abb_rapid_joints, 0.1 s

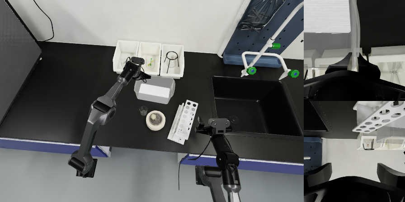R joints 0 33 -24 16 22 -16, 229 -289 211, 92 9 -37, -9 100 1, 84. L joints -24 141 -136 7 66 -19, 546 92 101, 52 -9 -85, 14 99 -2, 7. Camera -98 -20 922, 50 2 -87, 6 -100 2
T_ROB_R: MoveAbsJ [-0.1,33.4,-24.5,15.6,22.0,-16.4], vmax, fine, tool0;
T_ROB_R: g_MoveTo 84.4;
T_ROB_L: MoveAbsJ [-23.6,140.7,-136.1,7.3,65.5,-18.8], vmax, fine, tool0;
T_ROB_L: g_MoveTo 7.2;

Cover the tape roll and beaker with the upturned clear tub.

T_ROB_R: MoveAbsJ [0.3,33.3,-24.5,14.9,22.1,-16.2], vmax, fine, tool0;
T_ROB_R: g_MoveTo 85.4;
T_ROB_L: g_MoveTo 0.0;
